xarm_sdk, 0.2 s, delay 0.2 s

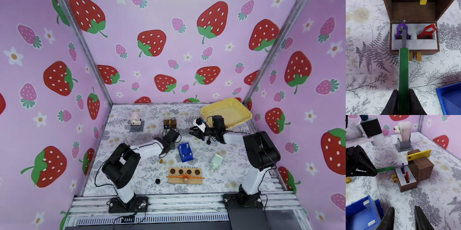R 390 -63 120, 30 89 -35, 95 -33 0, 27. L 339 99 63, 58 -1 -82, -2 -100 0, 13. Camera -128 76 911, 64 -2 -77, -3 -100 0
right.set_servo_cartesian([390.1, -62.8, 119.6, -179.7, -69.5, 70.7])
right.set_gripper_position(258)
left.set_servo_cartesian([339.2, 98.6, 63.3, 179.8, -35.4, -0.9])
left.set_gripper_position(127)

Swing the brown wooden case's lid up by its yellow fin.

right.set_servo_cartesian([390.1, -62.8, 119.7, -179.8, -69.6, 70.9])
right.set_gripper_position(267)
left.set_servo_cartesian([333.6, 94.3, 79.8, 178.6, -36.8, -0.5])
left.set_gripper_position(0)
